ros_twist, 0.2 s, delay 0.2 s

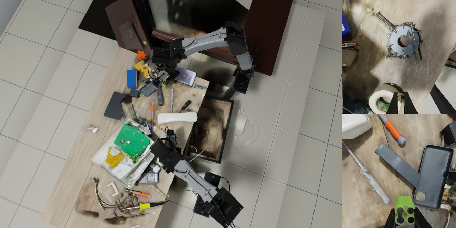R 391 -117 87, 10 39 -92, 96 -28 -2, 23. L 250 209 65, 13 -22 -97, -94 -35 -5, 9. Camera 215 264 1153, 8 -21 -97, -94 -34 -1

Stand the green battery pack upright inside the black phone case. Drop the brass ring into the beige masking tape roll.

right_twist: {linear: {x: 0.013, y: 0.000, z: -0.123}, angular: {x: -0.04, y: 0.01, z: -0.03}}
right_gripper: {position: 0.016}
left_twist: {linear: {x: 0.004, y: 0.059, z: -0.083}, angular: {x: 0.00, y: 0.03, z: 0.00}}
left_gripper: {position: 0.004}
